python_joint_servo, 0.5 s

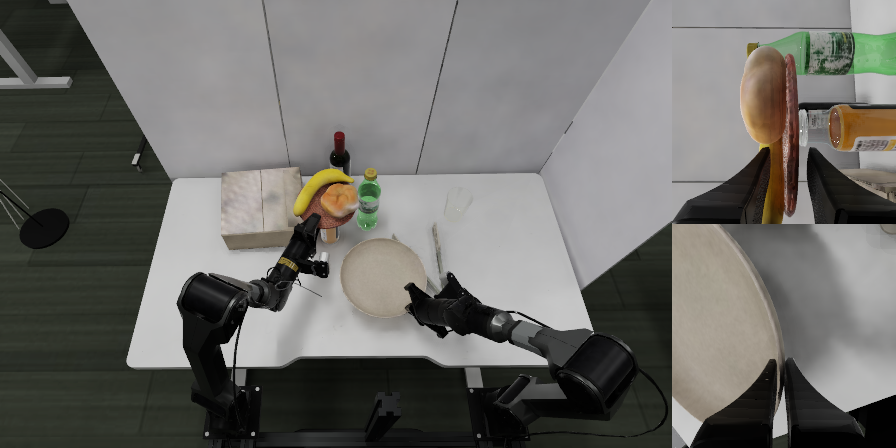R joints 42 83 -29 5 14 84, 220 -116 86, 37 33 -87, -66 -56 -50, 5. L joints -24 104 -32 0 -68 91, 402 122 191, 91 -41 -4, -3 2 -100, 27. Camera -133 43 1054, 52 3 -85, 2 -100 -2
right.servo_j([0.737, 1.447, -0.507, 0.079, 0.236, 1.470])
right.gripper.move(0.005)
left.servo_j([-0.424, 1.822, -0.550, -0.002, -1.186, 1.585])
left.gripper.move(0.027)

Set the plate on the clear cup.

right.servo_j([0.541, 1.435, -0.626, 0.072, 0.352, 1.435])
right.gripper.move(0.000)
left.gripper.move(0.028)
